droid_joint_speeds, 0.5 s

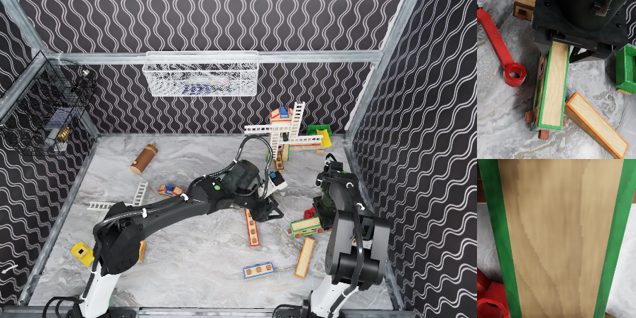R joints -12 99 68 -58 5 67, 294 -384 65, -1 -8 -100, -98 -18 3, 44. L joints -46 125 105 -22 30 1, 288 -215 163, -1 -82 -58, -91 -23 34, 45. Camera -101 -108 914, 62 1 -79, 1 -100 -1

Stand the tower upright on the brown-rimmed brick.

[0.00, -0.04, 0.04, -0.08, 0.00, 0.00, 0.52, 0.00, 0.00, 0.00, 0.00, 0.00, 0.00, 0.52]
